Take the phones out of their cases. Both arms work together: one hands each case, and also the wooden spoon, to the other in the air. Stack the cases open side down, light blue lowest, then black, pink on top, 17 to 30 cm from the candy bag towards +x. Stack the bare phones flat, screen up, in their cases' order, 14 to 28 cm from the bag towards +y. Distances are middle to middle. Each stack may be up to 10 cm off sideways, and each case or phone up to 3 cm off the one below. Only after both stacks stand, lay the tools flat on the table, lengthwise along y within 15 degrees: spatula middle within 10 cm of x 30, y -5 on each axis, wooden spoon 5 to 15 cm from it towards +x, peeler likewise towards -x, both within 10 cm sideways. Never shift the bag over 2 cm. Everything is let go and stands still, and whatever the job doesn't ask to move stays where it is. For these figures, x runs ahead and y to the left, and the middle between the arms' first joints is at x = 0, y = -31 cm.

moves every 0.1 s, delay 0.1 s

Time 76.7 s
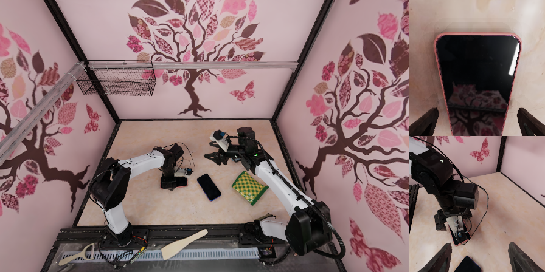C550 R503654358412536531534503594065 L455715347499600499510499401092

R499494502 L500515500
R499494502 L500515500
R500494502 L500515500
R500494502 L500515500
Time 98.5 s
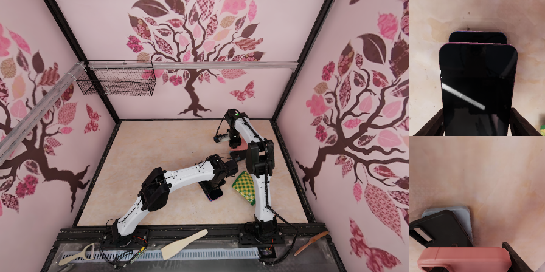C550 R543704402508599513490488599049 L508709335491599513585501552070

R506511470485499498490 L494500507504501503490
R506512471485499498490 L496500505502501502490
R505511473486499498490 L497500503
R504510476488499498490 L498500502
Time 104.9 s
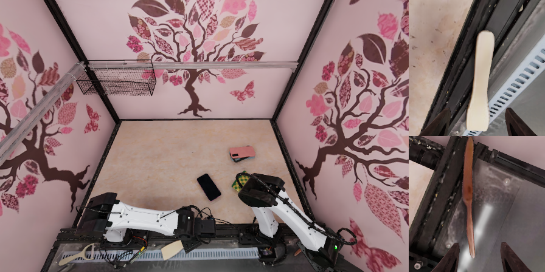C550 R608704267537592514541498409047 L483705279498600501545502411063

R499500508504499500500
R499500508504499500500
R498500508504499500500
R498500508504499500500
R498500507504499500500
R498500507504499500500
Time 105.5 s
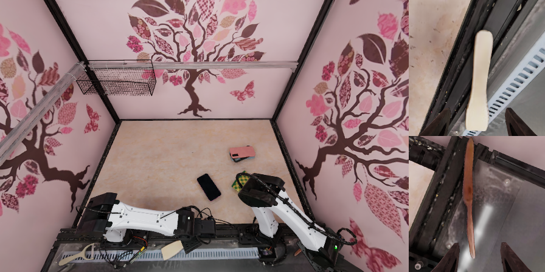C550 R608704267538591515541498409047 L483705279498600500545501411063

R498500507504499500500
R498501507504499500500
R498501507504499501500
R498501507503500501500
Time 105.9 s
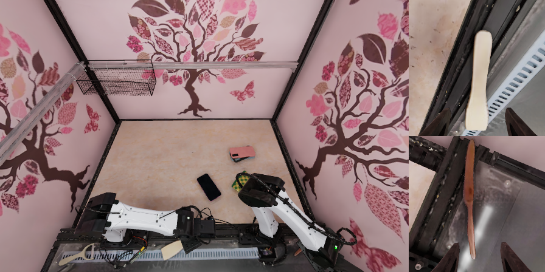C550 R609704267538591515541498409047 L483705278498600500545501411063

R498501507503500501500
R498500506503500500500
R497500506
R496505506503500500500 L501506500
R495510507503500500500 L502511500
R492520508504501500500 L503522499499502500500
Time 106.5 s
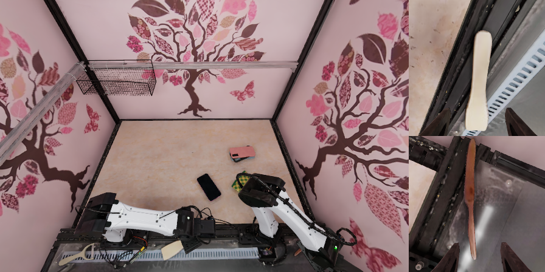C550 R608705268537591516541499409047 L483705278499600500545501411063

R492525507503501499500 L502531499
R494525505503501499500 L502534499
R498521504 L503533499
R502517501501499497500 L504528499
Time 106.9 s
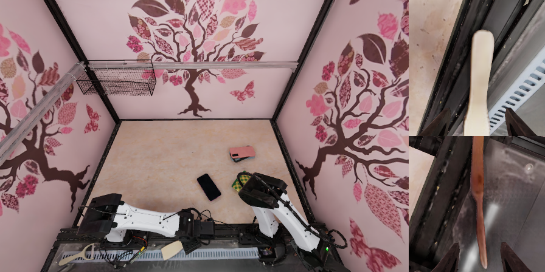C550 R605713269535592518540503408047 L483712278498600499544500410063

R503516502501499497500 L504525499
R503513502501499497500 L503522500
R503510502 L501520500
R500500500500500500500 L500500500500500500500
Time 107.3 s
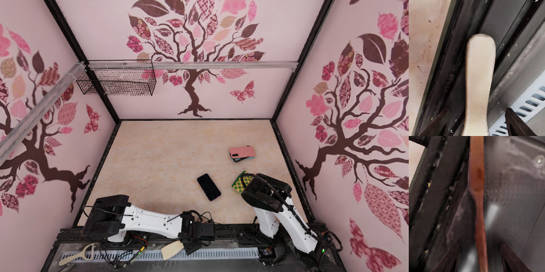C550 R605718269536592518540502408046 L484718278500600499543500410063

R500500500 L500500500
hold
R498500501
hold
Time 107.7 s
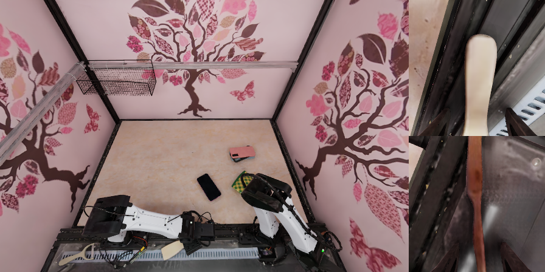C550 R605718269537591517540501408046 L484718278500600499543500410063

R498500500 L501501500
R498501500 L501503500
R498501501500500501460 L501503500500500500460
R499500500500500501460 L501503500500500500460
R498501500500500501475 L501503500500500500460
R498501500500501501488 L501503500500500500463
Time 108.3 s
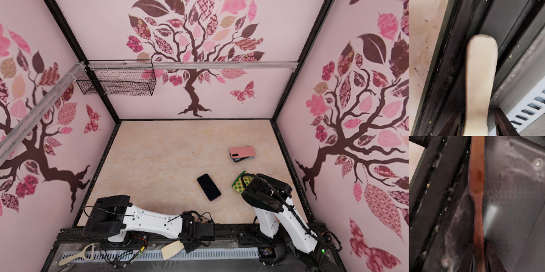C550 R605718269537591518541501409013 L484718278500600499543500410038

R499501500500501501488 L501503500500500500463
R499501500501501501488 L501503500500500500463
R499495503 L502498500
R498489506502501500490 L503492500500501502490
R495472512502499500490 L502473506
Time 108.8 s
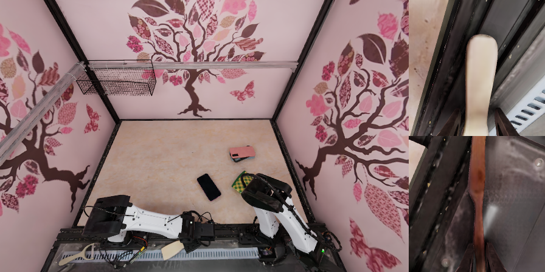C550 R605717269537591518542501409012 L484718278500600499543499410038

R493455516502497500490 L501455511500502502490
R493451535502486502490 L493459535500505502490
R491459554503475505490 L485468558501507502490
R483470569503466508490 L475483577501509504490
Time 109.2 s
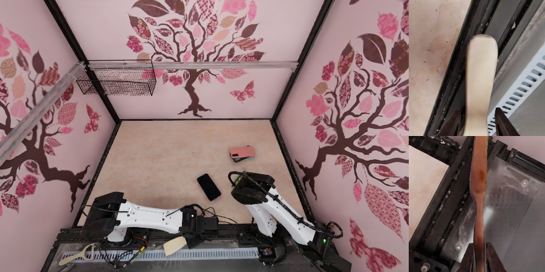C550 R606705274539590519551496414012 L487708283502600499542498409038

R475475570501464509490 L471492582501513504490
R470475564499464508490 L466495581501517502490
R470474557498464506490 L462495579501519501490
R474475552498464504490 L454496573501520501490
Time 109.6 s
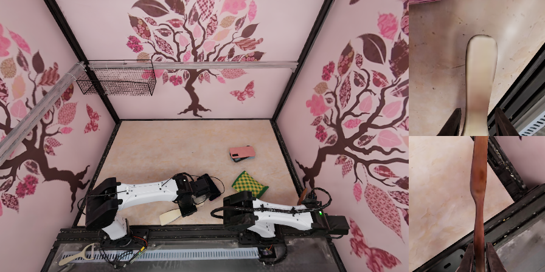C550 R600697299522592534586498450012 L478706311499600498538499408038

R477475551499462503490 L448496569501521501490
R479478555499460503490 L441497563500521501490
R481480560500458502490 L435497558500521501490
R474482565501456501490 L429497550500521501490
